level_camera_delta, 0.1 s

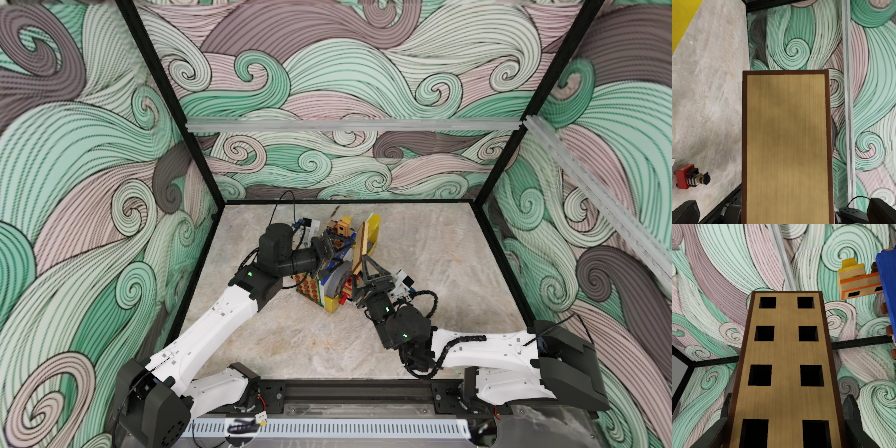R 57 578 355, -35 -15 92, -28 96 5, 63. L 16 568 387, 90 24 37, 28 -96 -5, 95. Camera 876, -1 76 65, 100 1 0

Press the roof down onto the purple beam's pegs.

R500500500500500500460 L514502512500498499501
